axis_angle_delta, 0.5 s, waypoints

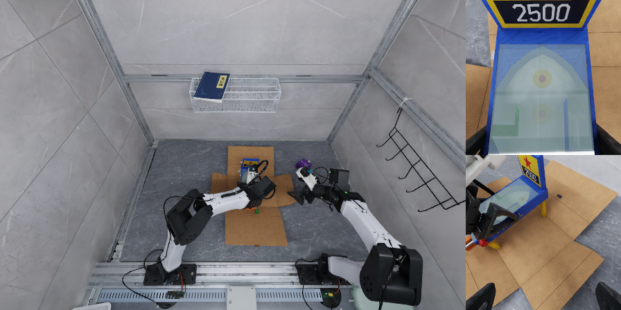R 315 -220 158, 55 63 -55, 76 -65 0, 94. L 359 -24 89, 74 1 -67, -1 -100 -3, 84. Camera -114 64 889, 64 -1 -77, 0 -100 1

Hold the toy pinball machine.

right position: -0.3 0.2 0.1; rotation: 0.68 0.65 0.34 1.5
left position: 0.1 0.0 -0.2; rotation: -0.10 -1.00 0.01 0.5; gripper: 9.4
